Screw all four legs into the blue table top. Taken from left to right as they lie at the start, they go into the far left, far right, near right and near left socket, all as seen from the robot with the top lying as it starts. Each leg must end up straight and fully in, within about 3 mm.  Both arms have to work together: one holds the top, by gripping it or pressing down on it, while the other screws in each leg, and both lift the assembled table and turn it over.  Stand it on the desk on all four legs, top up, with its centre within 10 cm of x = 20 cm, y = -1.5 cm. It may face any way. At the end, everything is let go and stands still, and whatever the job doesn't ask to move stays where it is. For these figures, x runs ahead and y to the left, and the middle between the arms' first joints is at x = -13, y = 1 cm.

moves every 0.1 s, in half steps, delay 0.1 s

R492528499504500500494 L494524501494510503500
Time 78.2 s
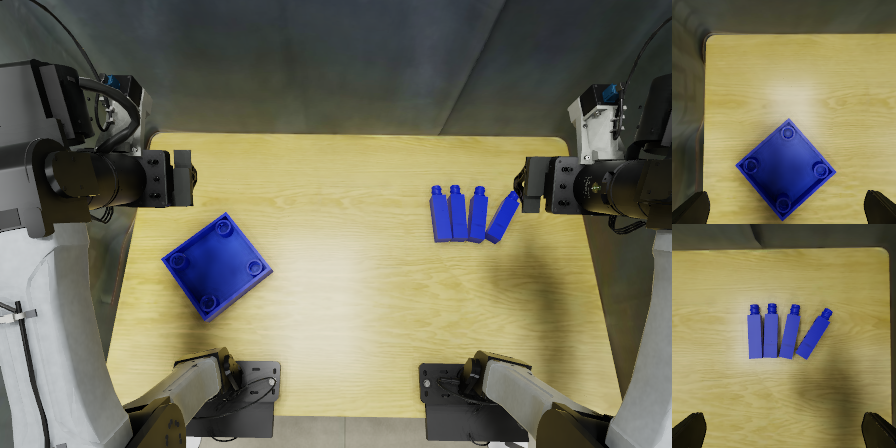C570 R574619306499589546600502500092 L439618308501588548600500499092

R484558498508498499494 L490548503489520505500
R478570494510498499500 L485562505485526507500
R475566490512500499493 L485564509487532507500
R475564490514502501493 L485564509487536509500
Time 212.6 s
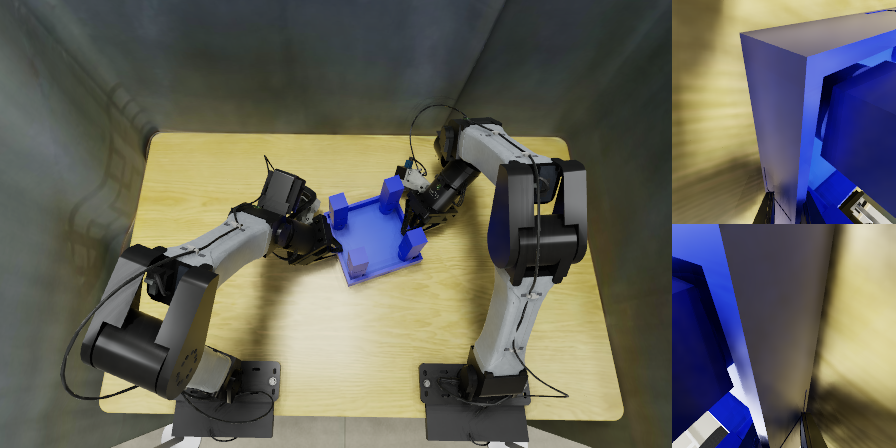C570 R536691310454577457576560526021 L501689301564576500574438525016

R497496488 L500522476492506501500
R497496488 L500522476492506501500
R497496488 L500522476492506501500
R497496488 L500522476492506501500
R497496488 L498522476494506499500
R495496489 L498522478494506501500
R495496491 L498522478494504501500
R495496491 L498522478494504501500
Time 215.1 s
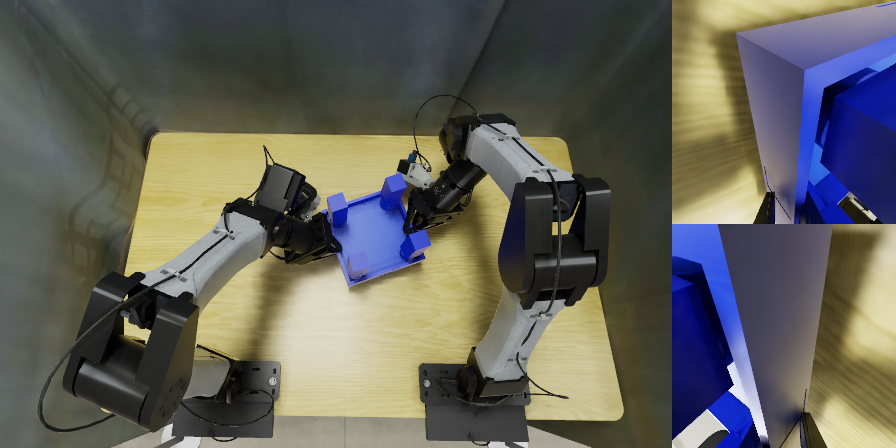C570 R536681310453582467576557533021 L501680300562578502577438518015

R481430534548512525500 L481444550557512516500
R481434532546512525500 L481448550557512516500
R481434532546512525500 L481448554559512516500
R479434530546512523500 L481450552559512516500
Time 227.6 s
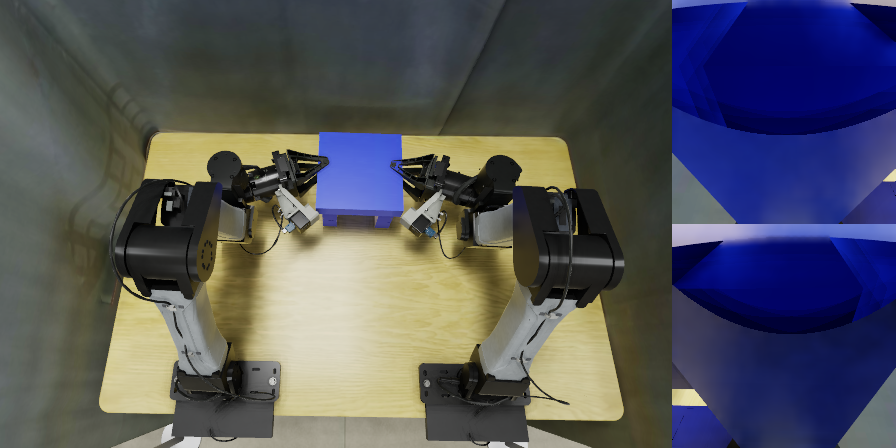C570 R525664335406501533498400500030 L496663337595500531500600501030

R507520511494502503490 L502528498492498499490
R507514511494502501490 L502522498492498499490
R507514511494502501490 L502522498492498499490
R507512511494502501531 L502520498492498501531
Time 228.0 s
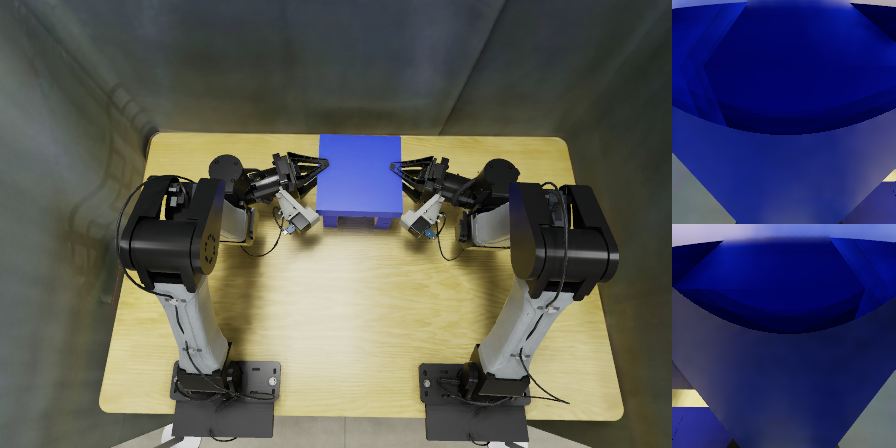C570 R525665335406501533499400499030 L496665337595499531501600501030

R507512511494502501531 L502520498492498501531
R507512513494504501524 L502518500492498501524
R510512517492508503500 L496512504492496499500
R510510521492508503500 L496512504492494499500
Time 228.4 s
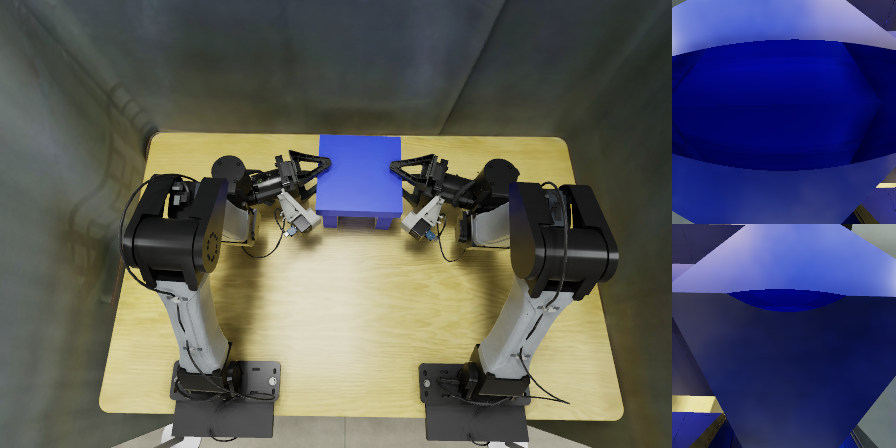C570 R525665334405501530498400497060 L497666336596499530500600501059

R510512521490510503500 L495510506492494499500
R527508517490510503500 L480508500492494499500
R543508512490510503500 L464506495492494499500
R554506505490510503500 L453504489492494499500
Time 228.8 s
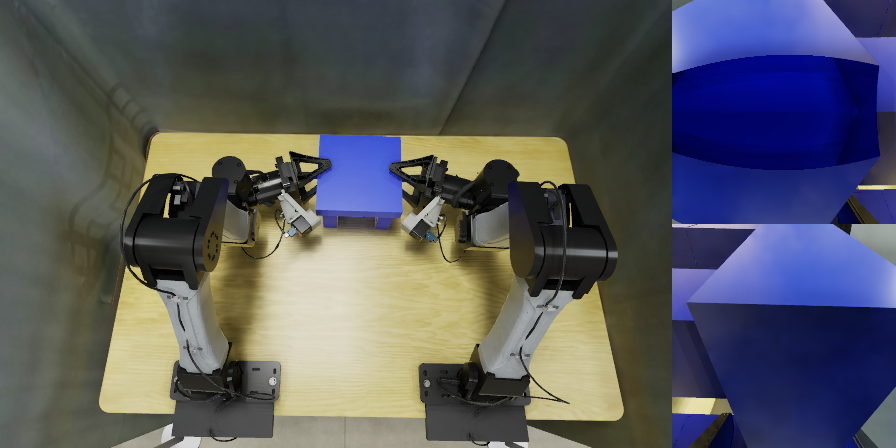C570 R525665333404501529498400497060 L497667336596500529500600500059

R560504504490510503500 L442498492494494499500
R554484501492508503500 L442476492498494500500
R552462501494508501500 L445454491
R550440501494508501500 L449432489
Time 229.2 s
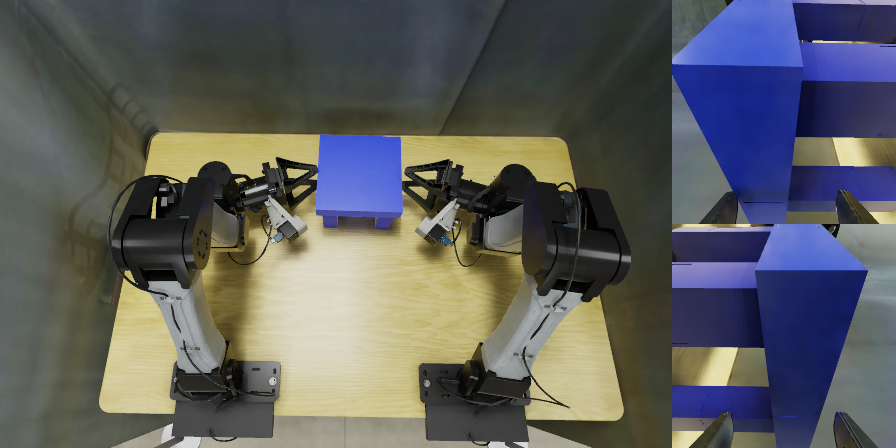C570 R532666331405501530499400501060 L490668333596501529500600497059

R550424503502508500500 L451422489
R536446505504508500500 L467444493
R523472510500508502500 L478468498
R517490514494508501500 L486490501496494498500
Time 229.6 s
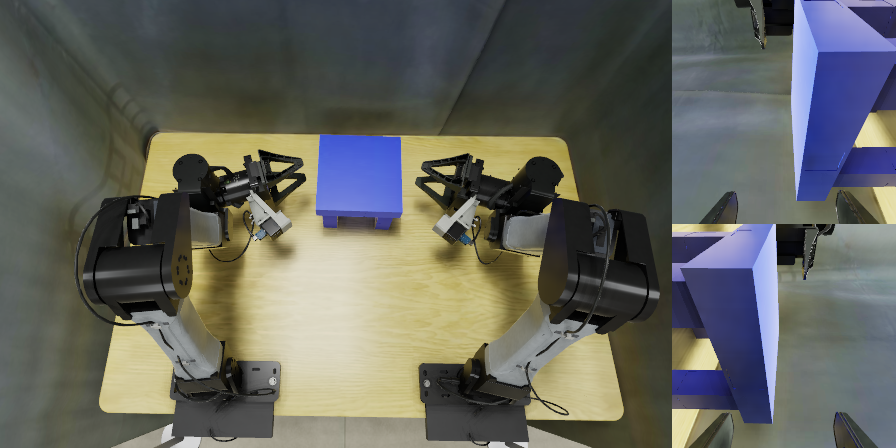C570 R538657329404501530499400498060 L485658332596500529500600500059

R516496518490510503500 L486492503494492497500
R516492518494512501500 L485494505494492497500
R516488520498512502500 L485494507492492499500
R516488520498512502500 L485494507492492499500
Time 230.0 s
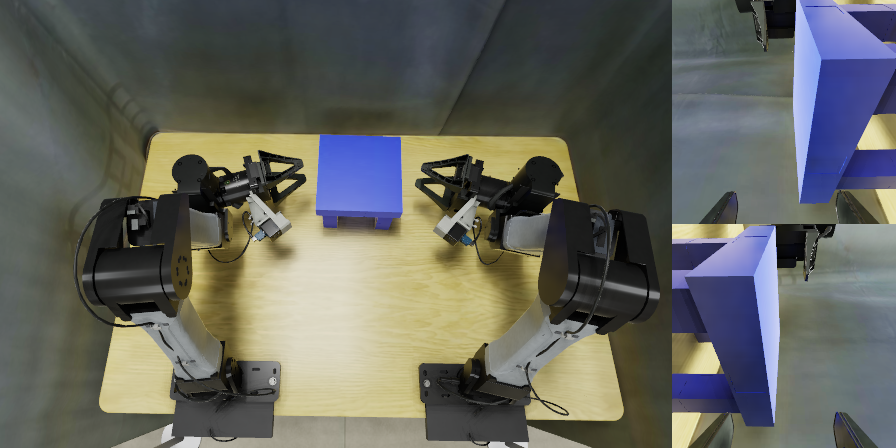C570 R537657329404501529499400499060 L485658331596500528500600500059

R516492520492512503500 L485492507496492500500
R516496520488512503500 L485486507500492498500
R516496520490512503500 L485486507498492498500
R516492520496512502500 L485490507496492498500
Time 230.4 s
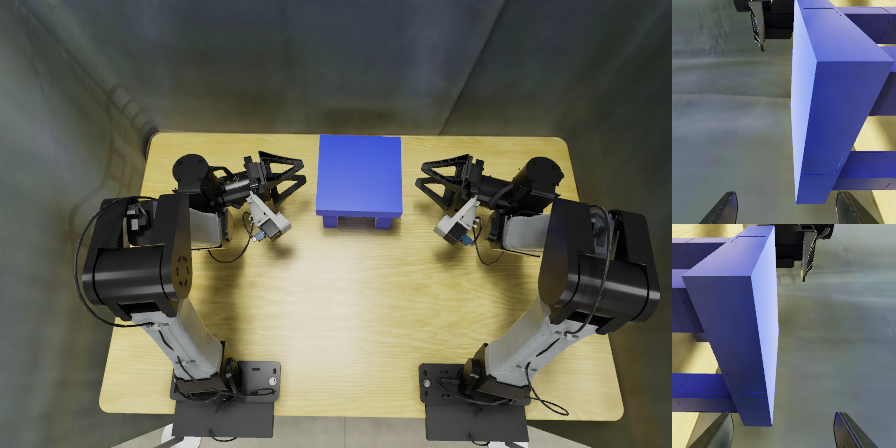C570 R537657329404501529499400500060 L485658331596500528500600500059

R516490520498512502500 L485492509494492497500
R516492520494512501500 L485492509494490497500
R516496520490512503500 L485494509492490499500
R516494520492512503500 L485494509492490499500
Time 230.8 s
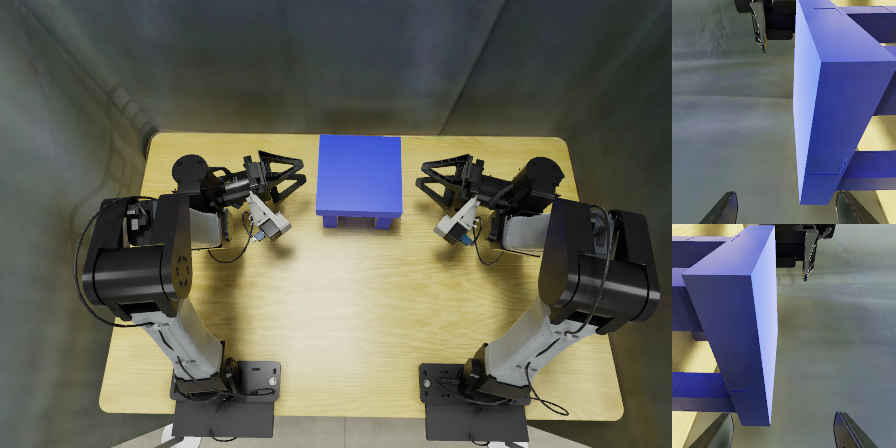C570 R537657329404501529499400499060 L485658331596500528500600500059

R516490520496512502500 L485492509496490500500
R516494520492512503500 L485486509500490498500
R516494520490512503500 L485486509498490498500
R516496520490512503500 L485490509496490498500
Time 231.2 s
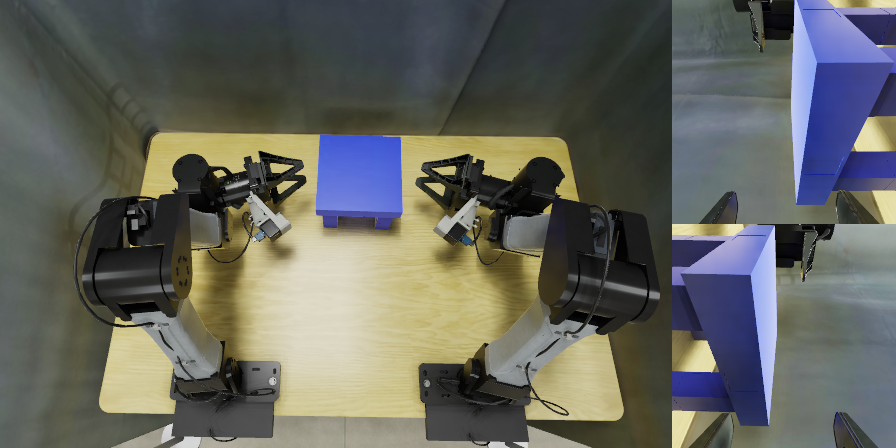C570 R537657329404501529499400497060 L485658331596500528500600500059

R516494520492512503500 L485494509492490497500
R516494520494512501500 L485494509494490497500
R516494520492512503500 L485494509492490499500
R516494520492512503500 L485494509492490499500
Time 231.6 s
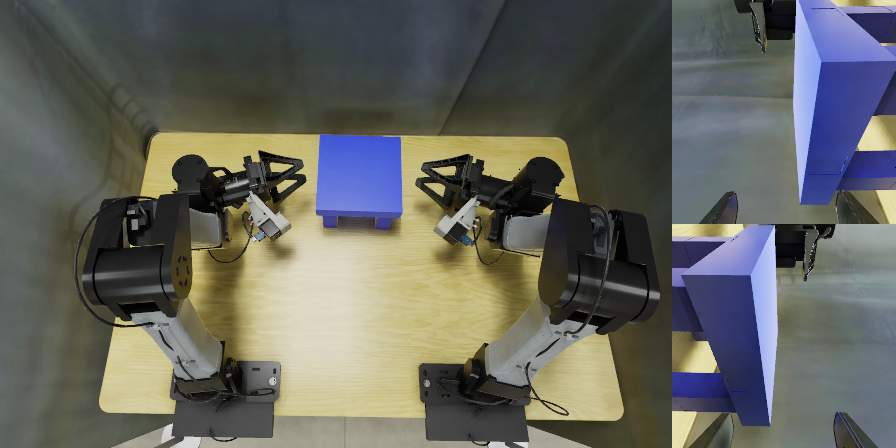C570 R537657329404501529499400498060 L485658331596500528500600500059

R516492520494512501500 L485492509496490500500
R516496520490512503500 L485486509500490498500
R516494520494512501500 L485486509498490498500
R516490520496512502500 L485490509496490498500
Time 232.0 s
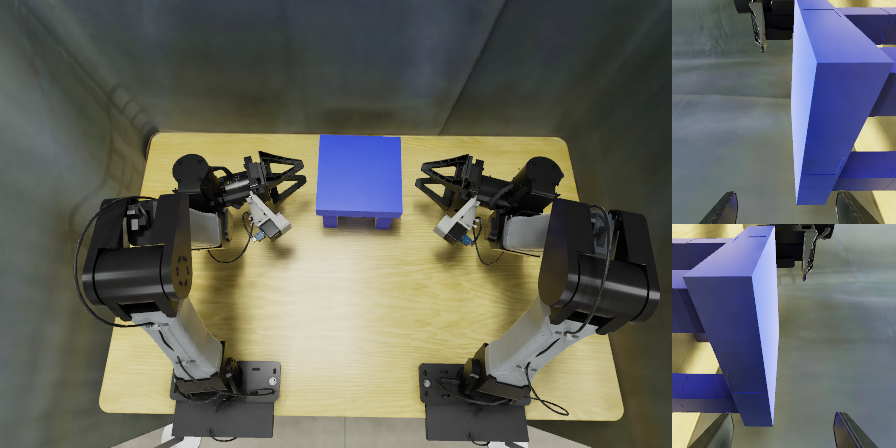C570 R537657329404501529499400500060 L485658331596500528500600500059

R516490520496512502500 L485494509492490497500
R516490520496512502500 L485494509492490497500
R516490520494512501500 L485494509492490497500
R516492520494512501500 L485494509494490499500
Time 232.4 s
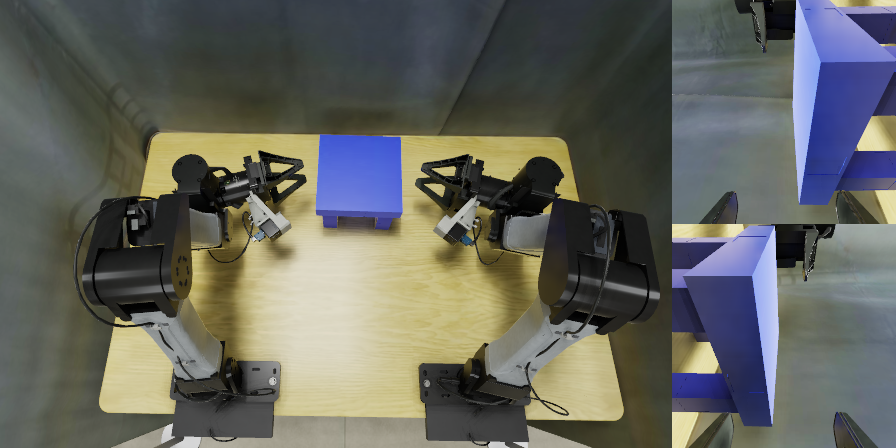C570 R537657329404501529499400499060 L485658331596500528500600500059

R516490520496512502500 L485494509494490499500
R516488520498512502500 L485492509496490500500
R516488520496512502500 L485488509498490498500
R516494520490512503500 L485488509498490498500
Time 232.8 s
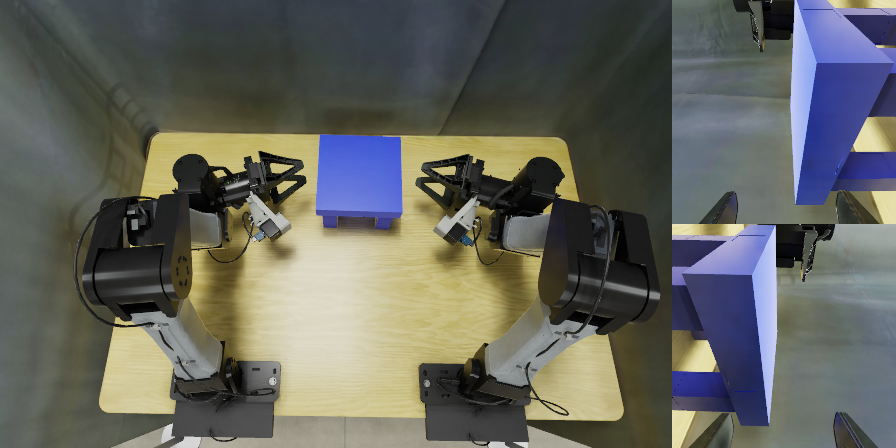C570 R537657329404501529498400497060 L485659331596500528500600499059

R516496520490512503500 L485490509494490497500
R516494520492512503500 L485494509492490497500
R516494520492512503500 L485494509492490497500
R516494520492512503500 L485494509492490499500
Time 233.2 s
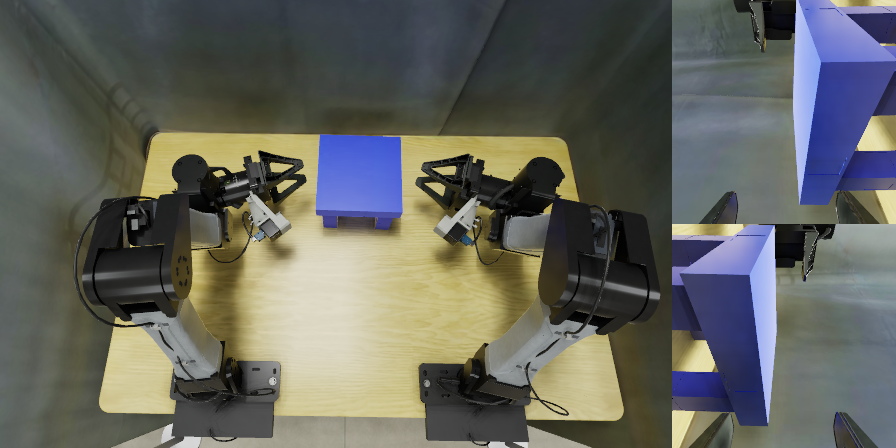C570 R537657329404501529498400497060 L485658331596500528500600501059

done
